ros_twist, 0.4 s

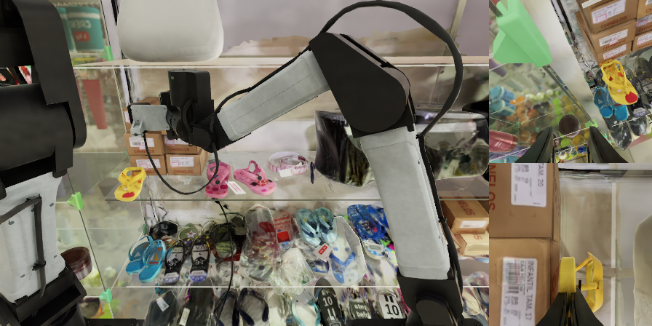R 387 176 200, 91 42 1, -2 2 100, 5. L 198 380 284, 80 -2 -60, -24 -93 -28, 25. Camera -250 -3 336, 91 1 -41, 0 -100 -1

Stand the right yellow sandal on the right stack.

right_twist: {linear: {x: 0.012, y: -0.013, z: -0.015}, angular: {x: 0.03, y: 0.07, z: -0.02}}
right_gripper: {position: 0.000}
left_twist: {linear: {x: 0.000, y: 0.000, z: 0.000}, angular: {x: 0.00, y: 0.00, z: 0.00}}
left_gripper: {position: 0.024}
